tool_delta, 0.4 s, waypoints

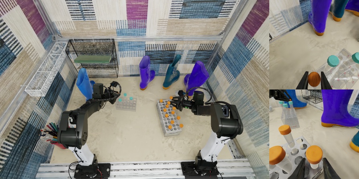R 257 798 533, -83 30 47, 49 0 87, 32. L -127 758 568, 59 49 64, 73 1 -69, 20. Camera 889, -1 78 62, 100 1 0

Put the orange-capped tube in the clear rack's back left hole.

R502501500500500500499 L500500500500500500515
